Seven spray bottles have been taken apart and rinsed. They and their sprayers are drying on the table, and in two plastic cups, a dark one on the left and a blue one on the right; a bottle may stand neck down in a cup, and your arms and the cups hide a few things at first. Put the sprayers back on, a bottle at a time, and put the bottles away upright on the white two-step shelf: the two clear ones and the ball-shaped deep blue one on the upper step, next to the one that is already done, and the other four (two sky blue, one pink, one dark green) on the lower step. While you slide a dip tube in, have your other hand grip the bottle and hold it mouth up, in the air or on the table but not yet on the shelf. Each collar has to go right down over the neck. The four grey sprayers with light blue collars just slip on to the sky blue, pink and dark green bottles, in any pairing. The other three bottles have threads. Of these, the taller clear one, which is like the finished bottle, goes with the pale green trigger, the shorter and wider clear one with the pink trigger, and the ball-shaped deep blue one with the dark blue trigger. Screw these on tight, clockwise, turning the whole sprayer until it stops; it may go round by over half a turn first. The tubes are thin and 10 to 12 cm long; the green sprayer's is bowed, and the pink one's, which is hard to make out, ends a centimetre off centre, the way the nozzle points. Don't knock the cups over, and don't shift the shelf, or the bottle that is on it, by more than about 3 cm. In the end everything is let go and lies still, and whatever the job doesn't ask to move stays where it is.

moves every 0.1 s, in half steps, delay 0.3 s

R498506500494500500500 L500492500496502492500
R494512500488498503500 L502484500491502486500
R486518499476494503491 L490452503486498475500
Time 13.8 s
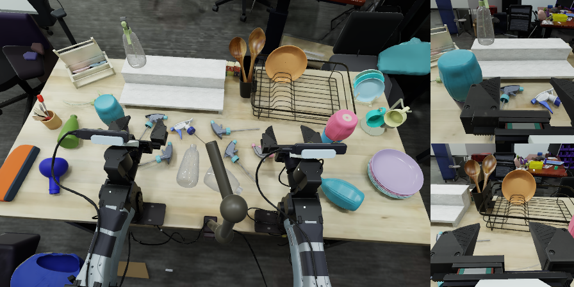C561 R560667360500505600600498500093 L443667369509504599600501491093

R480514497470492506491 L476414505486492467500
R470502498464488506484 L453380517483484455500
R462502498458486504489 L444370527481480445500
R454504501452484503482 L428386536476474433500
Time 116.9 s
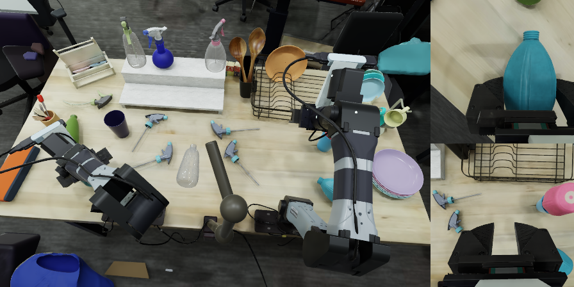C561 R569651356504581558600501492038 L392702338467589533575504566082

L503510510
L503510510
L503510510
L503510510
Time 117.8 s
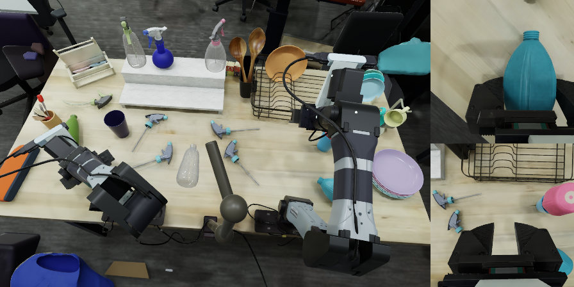C561 R569651356504581558600501492038 L393705339469589533575502566082

hold
hold
L502500498498500500514
L502500498498500500511
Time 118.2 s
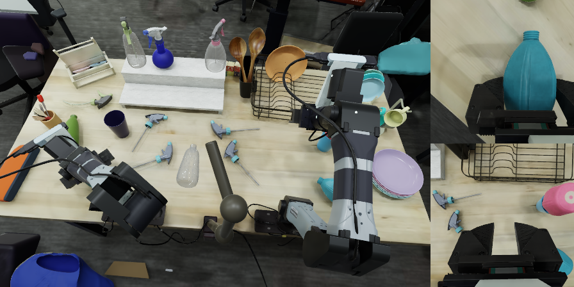C561 R569651356504581558600501492038 L392705339469589534575501566082

L500500498498500500510
hold
hold
hold
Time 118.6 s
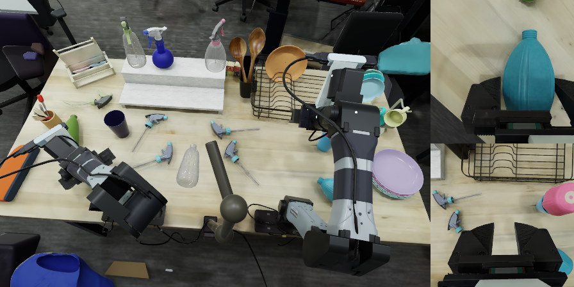C561 R569651356504581558600501492038 L392705339469589534575501566091

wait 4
R492506494494504506500 L515498489496502492500
R481514487491510513500 L529498480491504486500
R461522486483510521508 L535474476491506486500
R443528483477508525508 L533448478493508490500
R421536483468506530514 L509416489492516502500
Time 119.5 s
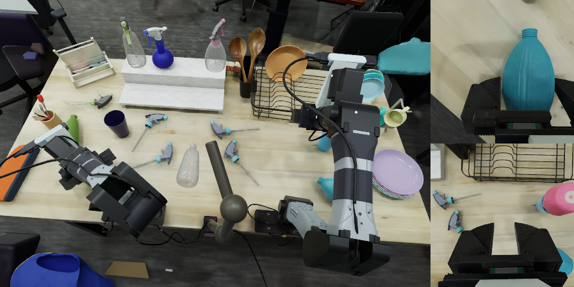C561 R569651356504581558600501491038 L393705339469589534575501566092

R407540479462506532510 L494400494489524511500
R392542476456504531517 L473400518481544519486
R386544473451504527512 L462406536473560524486
R382542471449502521518 L456426565465580524477
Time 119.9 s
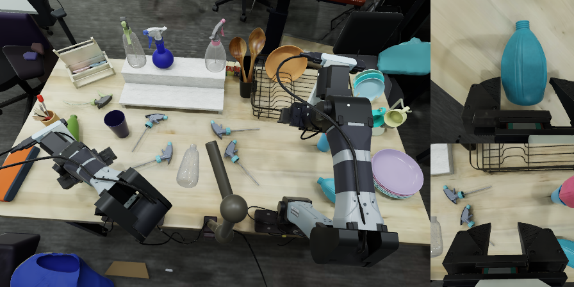C561 R560655355496587549599511488052 L396697337473591531578502563092

R382542471447502515512 L451438583459590526484
R386542469448502509515 L449458591455596527478
R388542467448502505509 L449462593455598527486
R390542462452502499509 L449476593455596527485
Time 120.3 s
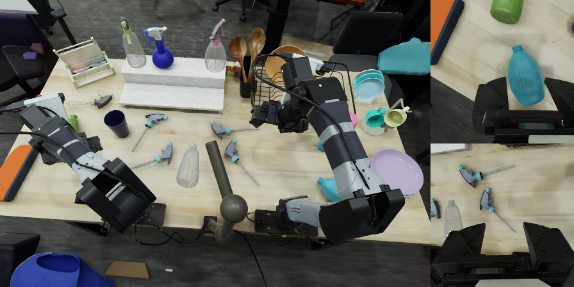C561 R542661354485594529597519489075 L389682345472592528592517536067

R392542462454502497505 L453490591453596525492
R391544460457502492500 L459504589451598523494
R395546460459504490500 L461512588449598523500
R397548458461506488500 L467522588449598521500
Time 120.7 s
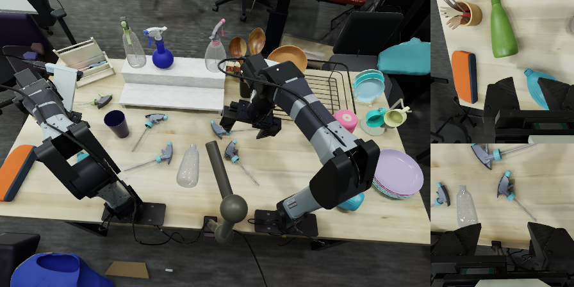C561 R522668353482598507597519488090 L381677364473594522594530485044

R399550456463506486500 L471530588449596521500
R403552454467506486500 L479540589447596519500
R405554452469506484500 L485546591447596519500
R419554449473506484500 L500556596447594519500
